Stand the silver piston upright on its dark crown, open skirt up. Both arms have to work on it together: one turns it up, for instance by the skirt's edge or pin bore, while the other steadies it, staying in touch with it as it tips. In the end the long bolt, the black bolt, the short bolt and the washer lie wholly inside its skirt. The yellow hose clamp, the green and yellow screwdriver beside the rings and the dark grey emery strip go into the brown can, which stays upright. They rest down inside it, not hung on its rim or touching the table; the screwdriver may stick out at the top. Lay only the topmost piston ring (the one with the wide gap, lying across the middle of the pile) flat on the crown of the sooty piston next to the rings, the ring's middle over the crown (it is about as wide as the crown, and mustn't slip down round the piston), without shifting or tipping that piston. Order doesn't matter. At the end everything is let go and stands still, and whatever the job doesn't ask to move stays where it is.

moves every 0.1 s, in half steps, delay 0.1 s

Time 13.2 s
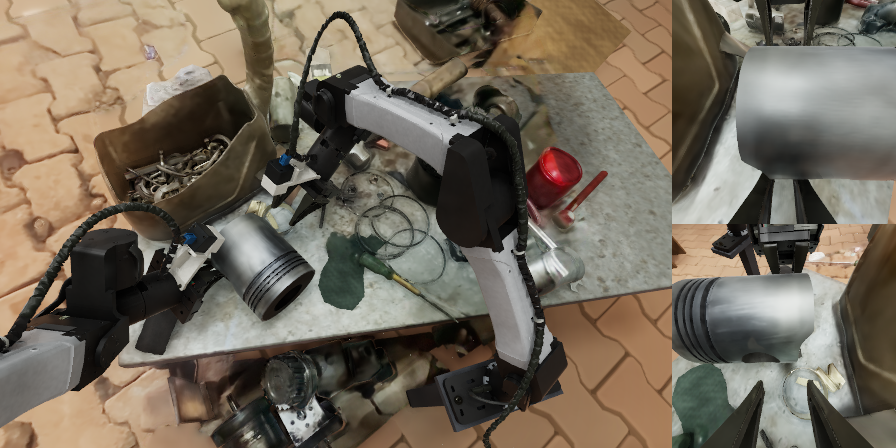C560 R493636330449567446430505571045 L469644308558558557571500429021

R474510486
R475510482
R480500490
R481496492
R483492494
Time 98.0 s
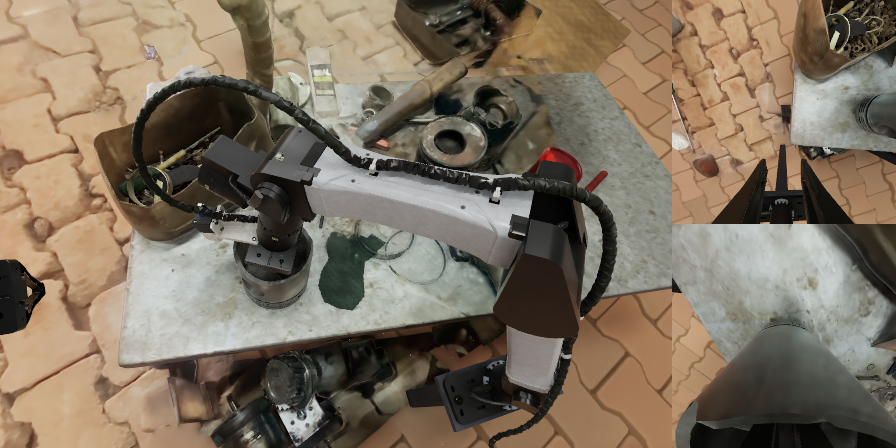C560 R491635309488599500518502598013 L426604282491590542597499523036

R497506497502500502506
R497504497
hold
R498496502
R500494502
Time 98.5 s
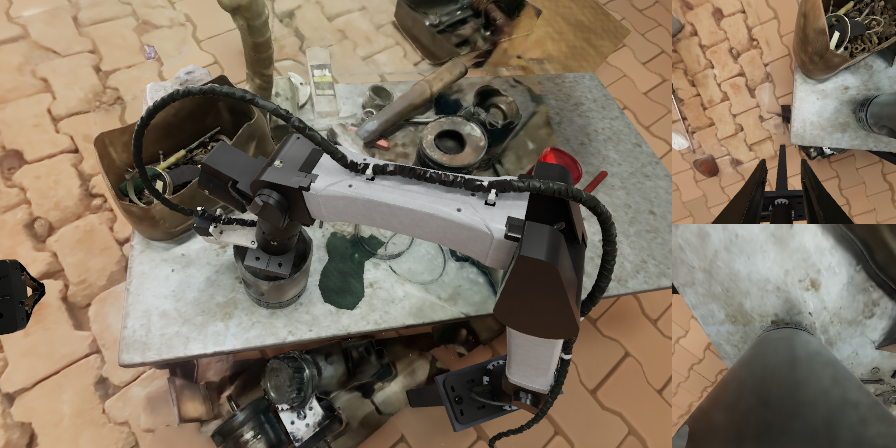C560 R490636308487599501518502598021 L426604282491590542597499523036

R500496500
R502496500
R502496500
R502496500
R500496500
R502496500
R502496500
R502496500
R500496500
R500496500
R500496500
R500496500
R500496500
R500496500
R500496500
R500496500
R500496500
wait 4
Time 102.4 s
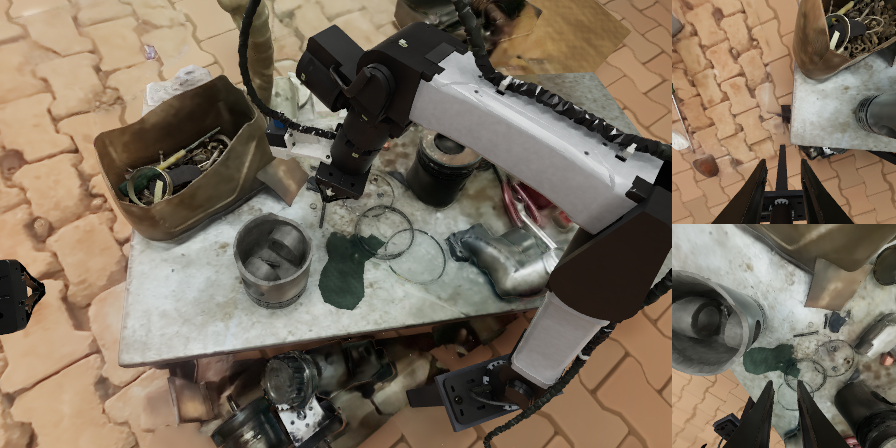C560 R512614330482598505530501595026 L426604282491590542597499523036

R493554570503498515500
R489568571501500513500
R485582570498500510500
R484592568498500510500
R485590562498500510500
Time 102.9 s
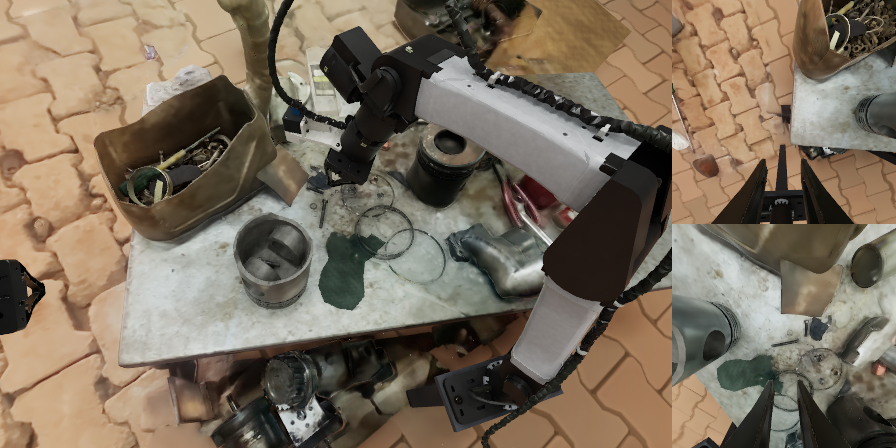C560 R515623344476597509533500594026 L426604282491590542597499523036

R486580554498500508500
R484566548500500508500
R484560536500498508500
R486558526498498508500
R488556520497498505500
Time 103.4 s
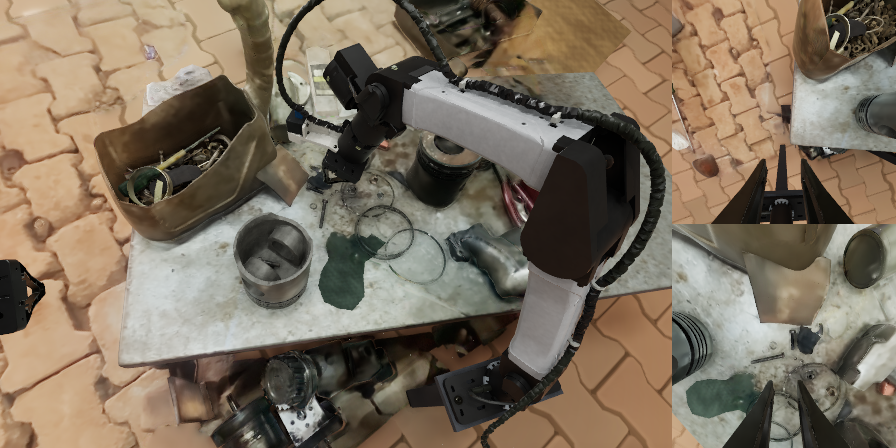C560 R514633352472596511535500594026 L426604282491590542597499523036

R490554518
R491550514
R494548511495500503500
R494548509495500503500
R496550509493500503500
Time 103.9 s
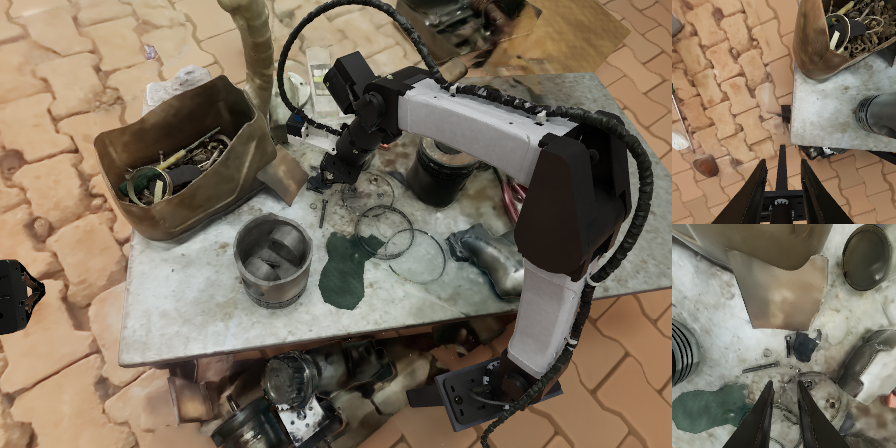C560 R514637354471595512536499593026 L426604282491590542597499523036

R496546509493500503500
R494540507493500503500
R495536505494500501500
R495534503494498501500
R496532501494498501500
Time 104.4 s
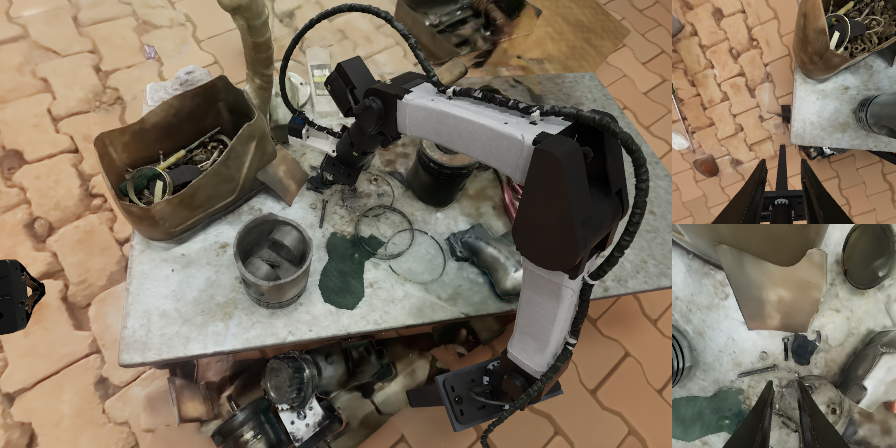C560 R514639355470595512536499593026 L426604282491590542597499523036

R496532501494498501500
R498528502494498501500
R498516500
R498504502
R498496502
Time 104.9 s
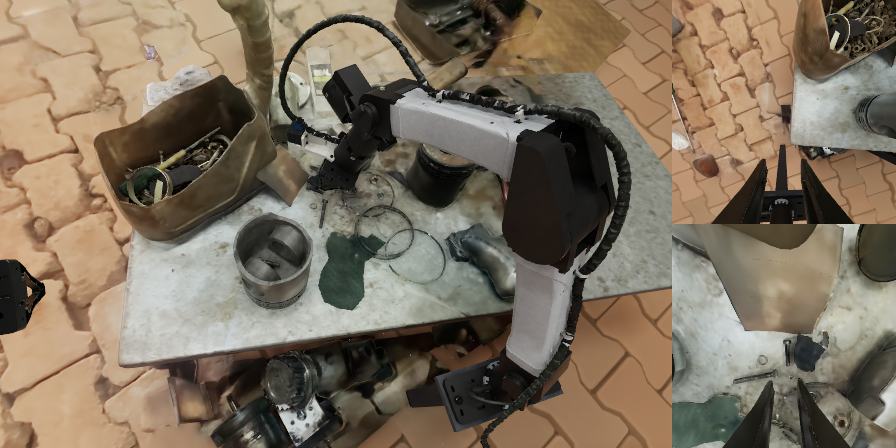C560 R514644355470595509536502593026 L426604282491590542597499523036

hold
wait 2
R495514505
R490530510
R490532510
R488536508
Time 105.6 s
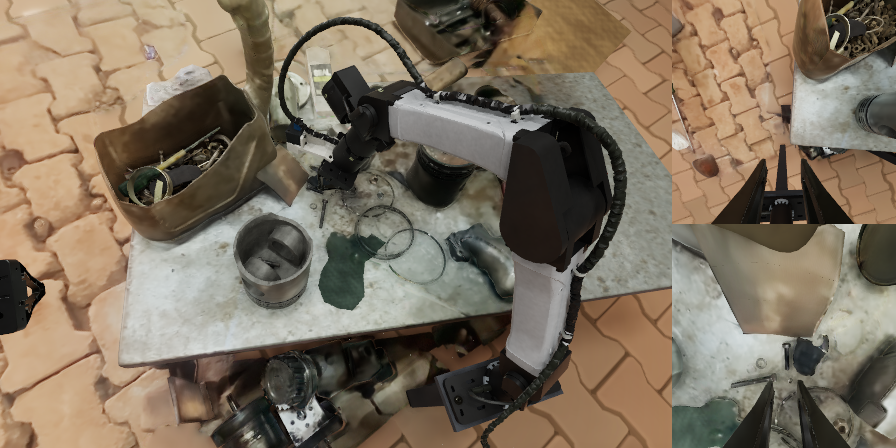C560 R513646356469595509535503594026 L426604282491590542597499523036

R486528507
R486524507
R491518506
R493516505
R491516502
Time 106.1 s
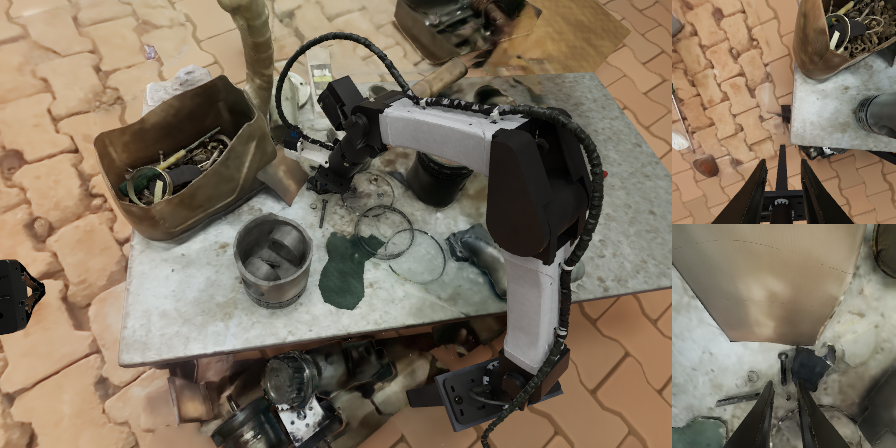C560 R512651358469595509535503594026 L426604282491590542597499523036

R491520502
R492524500
R490524498
R493518496
R493512496
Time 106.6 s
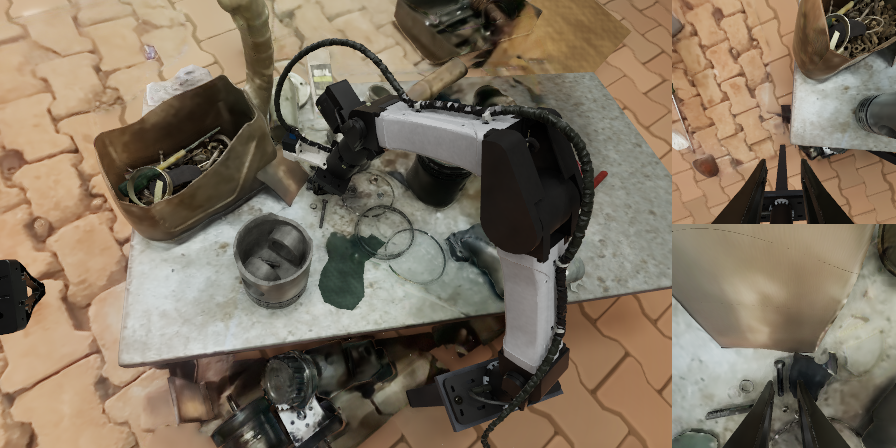C560 R511653359469595510535502594026 L426604282491590542597499523036

R493512496
R493512496
R493512494
R495512497
R495512497
R495510497
R495510497500500498481
R495510497500500498481
R494510491496498499491
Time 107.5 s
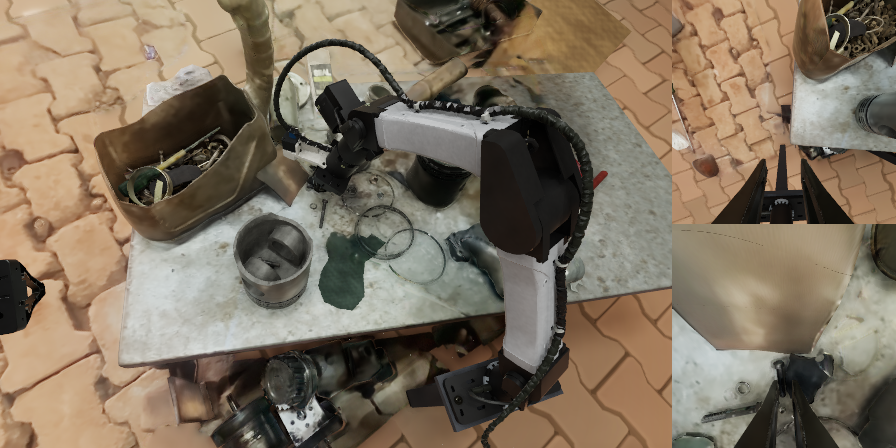C560 R510654360469594512536500593012 L426604282491590542597499523036

R501510486494498499500
R506510489493500496500
R508510490493500496500
R506510489495500497500
R508508490
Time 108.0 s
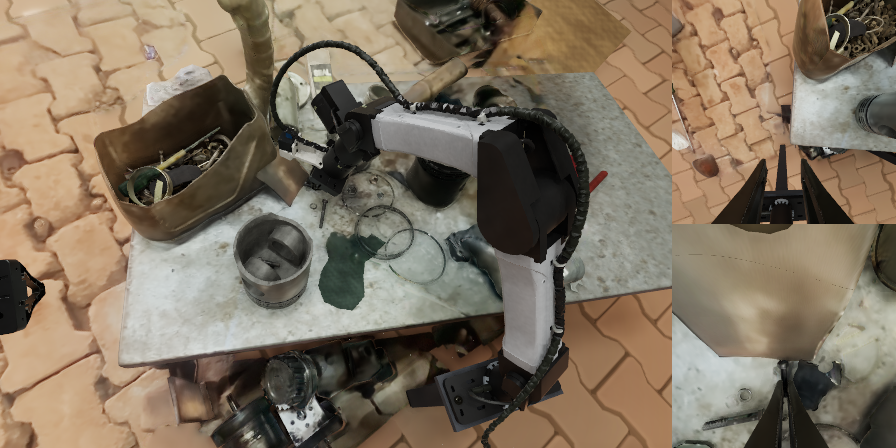C560 R509654360468594512536500593007 L426604282491590542597499523036

R508508491
R506508491
R506508491
R508508491
R508508491
R506508491
R515484497
R526460503
R535426501495500497500
R538392502497500495500
R531354490503500495500
R519322476511498498500
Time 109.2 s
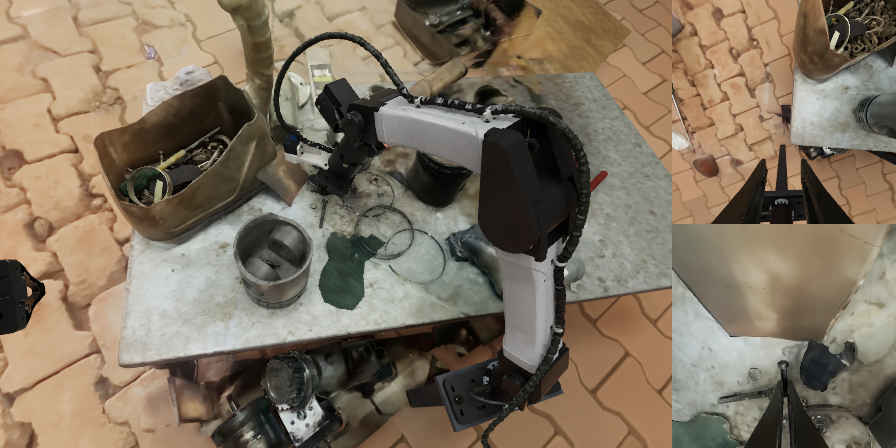C560 R513652356474596503536507593007 L426604282491590542597499523036

R512340482514498503500
R504340462516498501500
R497348444516500499500
R491348418513500497500
R493368445516502501500
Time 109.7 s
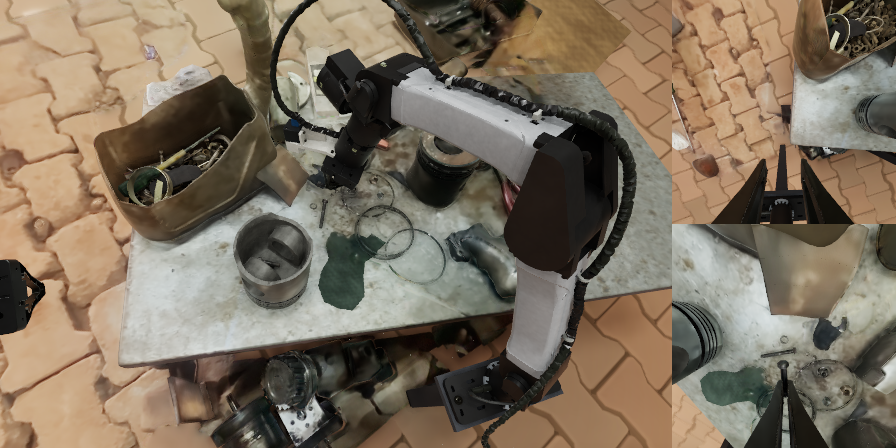C560 R514633345478598500534508594007 L426604282491590542597499523036

R491366445516504503500
R490384449516508501500
R483392443516508501500
R472394437518506504500
R482404461517506506500
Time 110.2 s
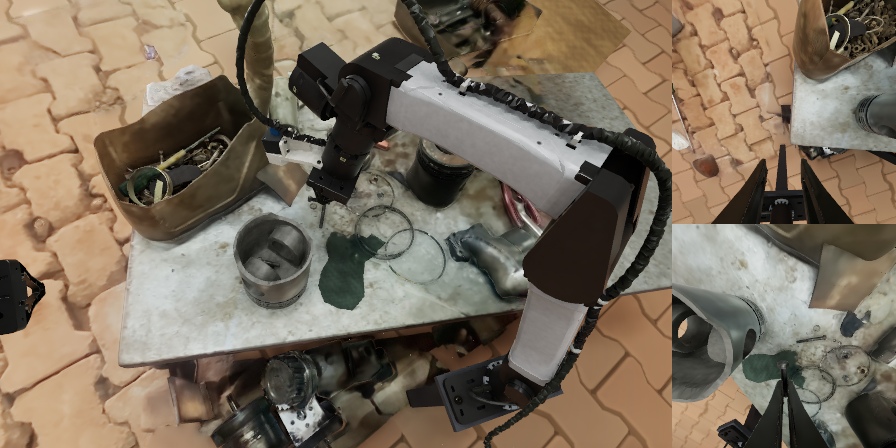C560 R509622329484599498533507594007 L426604282491590542597499523036

R478414469517508508500
R468422467517508508500
R458428458517508508500
R462436467517506508500
R461458471513506507500
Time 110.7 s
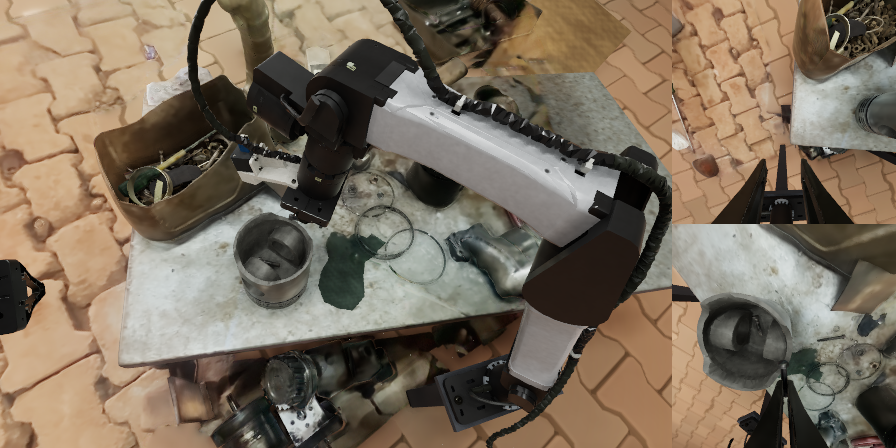C560 R502615317486599499532506594007 L426604282491590542597499523036

R458482475511508504500
R450492473512508502500
R451506479511506504500
R457514493513506507500
R468520514514508511500
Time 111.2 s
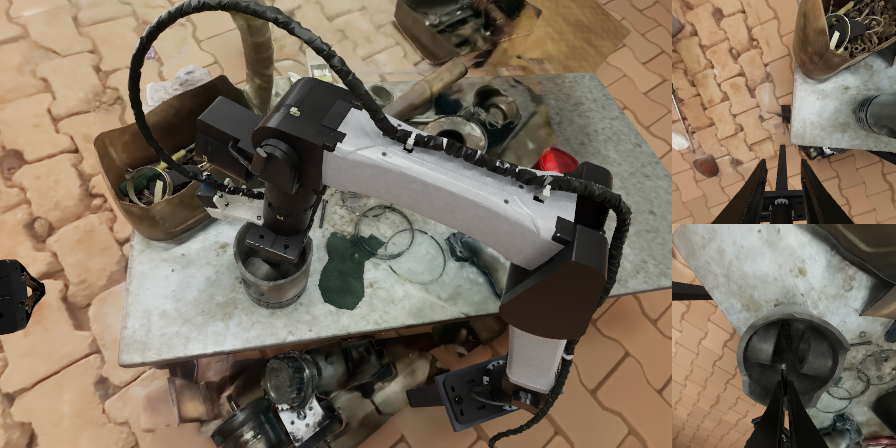C560 R494620306492600497532505594007 L426604282491590542597499523036

R474530525514506513500
R477510530515506515500
R473504531515504517500
R469498532517504518500
R473502531515502517500
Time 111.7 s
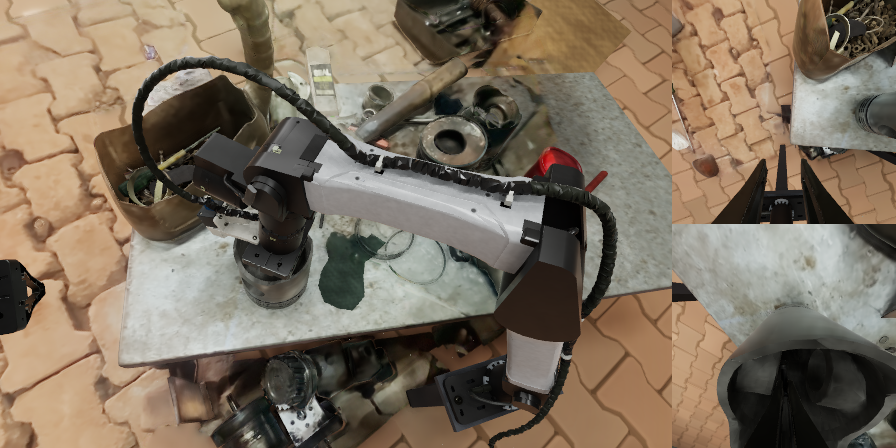C560 R494630305494600497535505594007 L426604282491590542597499523036

R475492530515502515500
R475490530515502515500
R475484530515502515500
R478486528513502515500
R478488526514502513500
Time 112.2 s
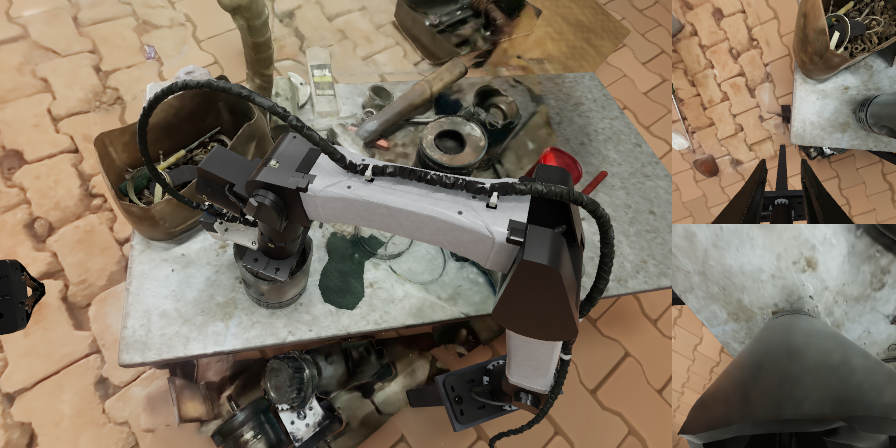C560 R492635306492600498535505594007 L426604282491590542597499523036

R481490524512502513500
R482492525512502511500
R485492521510502510500
R485486521510502510500
R487482522510502508500
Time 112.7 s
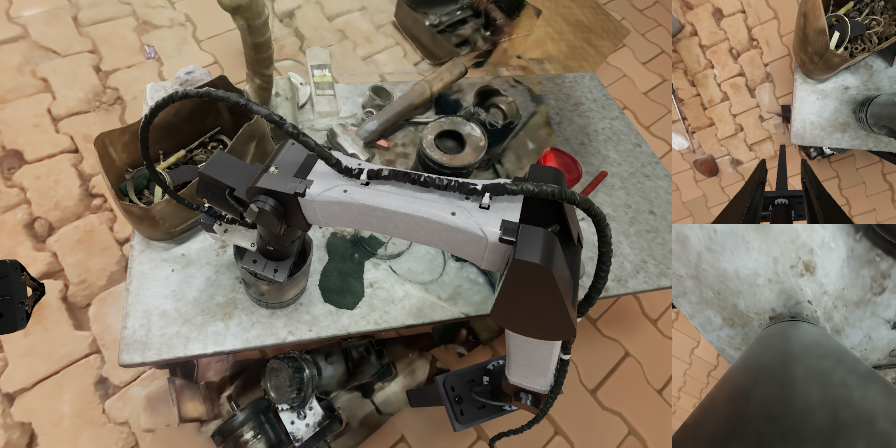C560 R492637306491600500535504594007 L426604282491590542597499523036

R490484520510502508510
R490482520510502508510
R490482518509500508507
R493482513507500508500
R496482511505500505500
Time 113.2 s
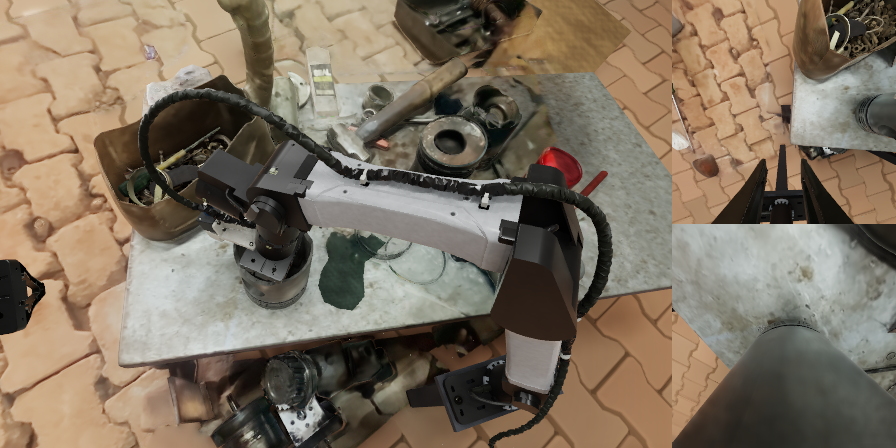C560 R491638307490599501535503593016 L426604282491590542597499523036

R496482511505500505500
R494482509505500505500
R494484507505500505500
R494484507505500505500
R495484505
R498486502
R500488498
R500492498
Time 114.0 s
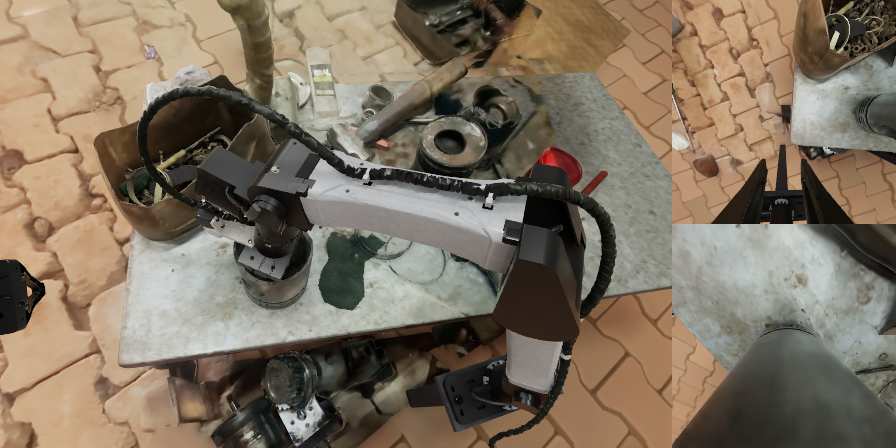C560 R490636308488599504536501593016 L426604282491590542597499523036

R500496498
hold
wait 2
R503474497
R505448497
R507422497
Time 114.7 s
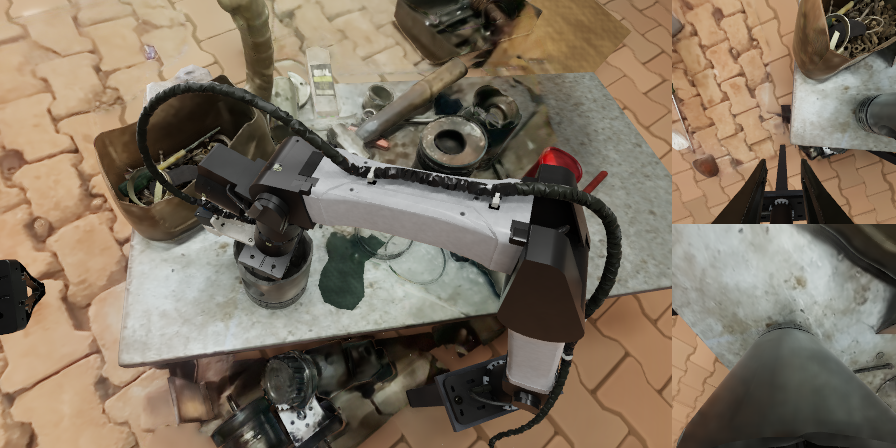C560 R490635308487599504536501593016 L426604282491590542597499523036

R509408496
R517410495498508498500
R526416495497516495500
R539430510493532492500
R550440525492546490500
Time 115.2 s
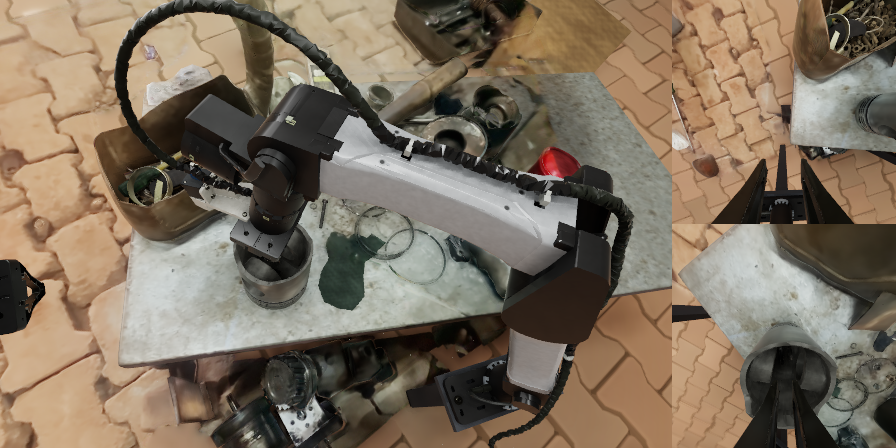C560 R489617309483598506538501592016 L426604282491590542597499523036

R558460547492556490505
R561480558492558488505
R562506564491558486505
R557518567490558488500
R549534570492558488500
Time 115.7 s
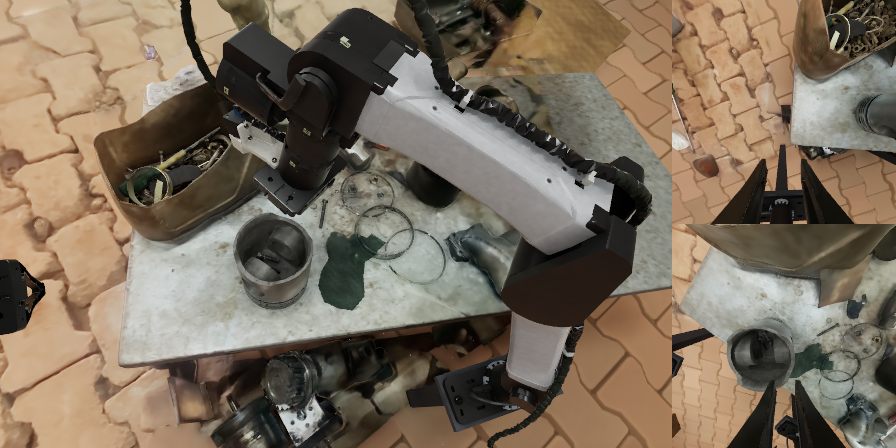C560 R499606320485599508566504575022 L426604282491590542597499523036

R545548569492558488500
R538566563492558488500
R535578558492558490500
R528596551492558490500
R519602547493558492500
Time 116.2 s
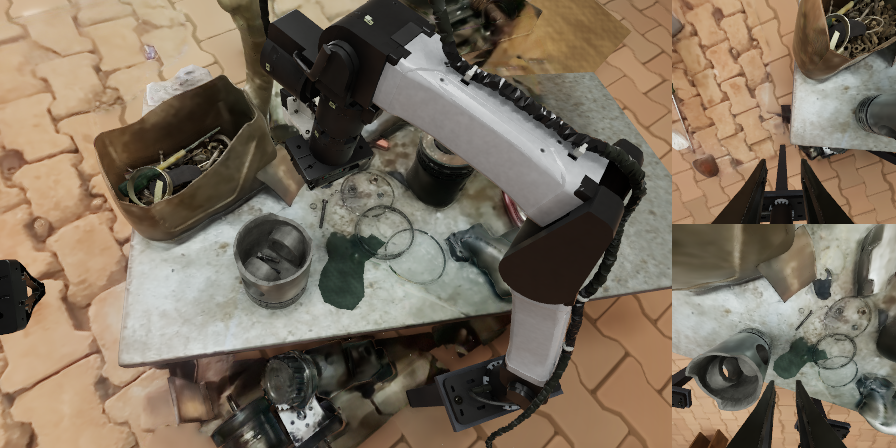C560 R508610331491599508586503551023 L426604282491590542597499523036

R511606543497558495500
R506606538499558496500
R502584531499544496500
R500576529501542496500
R501572525501538496500
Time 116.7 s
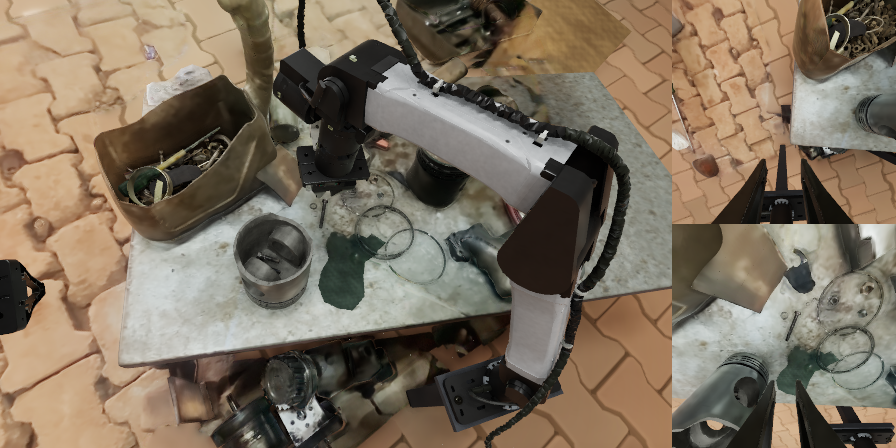C560 R512626336496600507598503518023 L426604282491590542597499523036

R506576520499536494500
R506570518497530493500
R507564516497528493500
R507558514497524493500
R508556510497522493500
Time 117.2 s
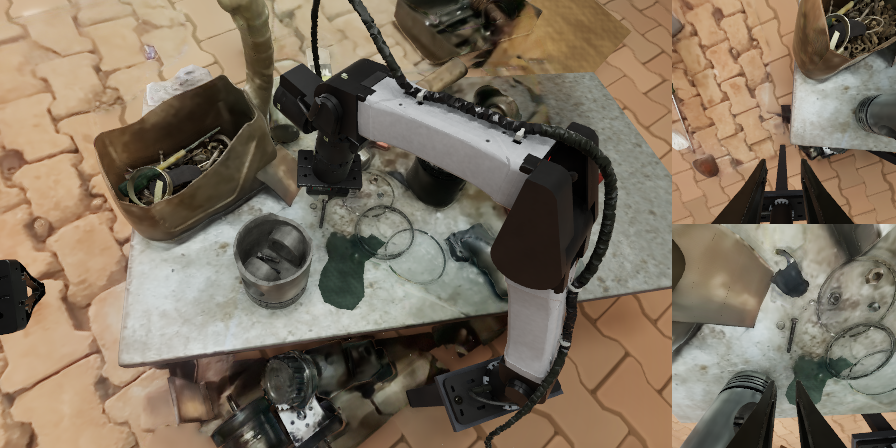C560 R512633339496600508600504502023 L426604282491590542597499523036

R509556508498518491500
R509556506496518491500
R509556506496516491500
R511554506496516491500
R511548504496512491500
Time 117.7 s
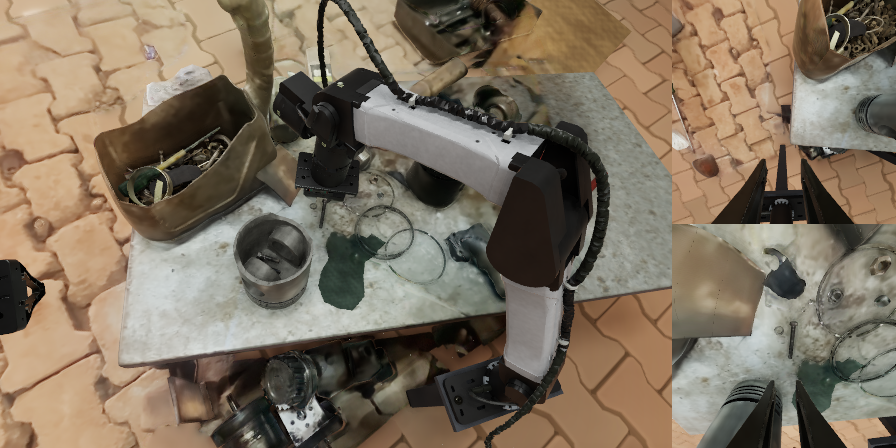C560 R512637339496600508600504492023 L426604282491590542597499523036

R511542504496510491500
R512538502498506491500
R512538501496506489500
R512536501496504489500
R512534502498504489500
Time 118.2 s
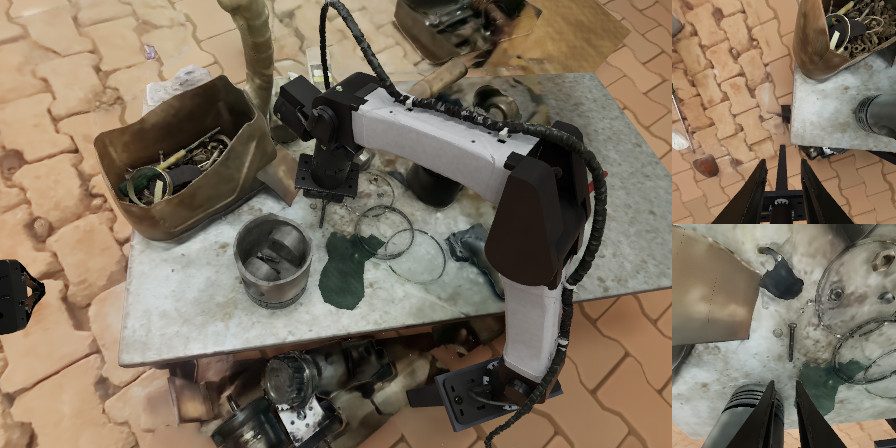C560 R512638340497600508599504489023 L426604282491590542597499523036

R510528502498504491500
R506518501
R504508501
hold
hold
